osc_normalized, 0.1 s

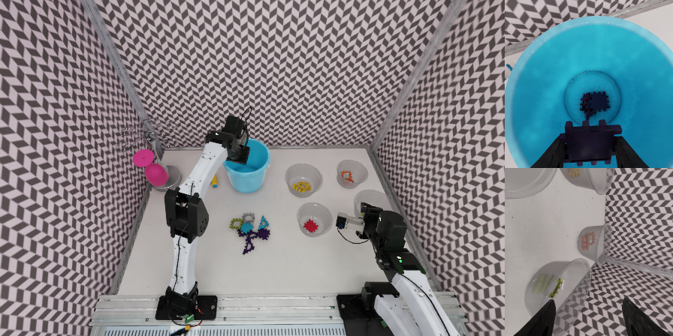R 276 -319 157, 87 -8 -49, 48 -3 87, 63. L 509 129 204, 49 -18 -86, -32 -95 1, 48. Camera -103 74 892, 63 1 -78, 0 -100 -1

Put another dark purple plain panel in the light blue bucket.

[0.000, 0.000, 0.000, 0.000, 0.000, 0.000, -0.37, -0.009, 0.004, -0.032, 0.003, 0.015, -0.001, 0.31]
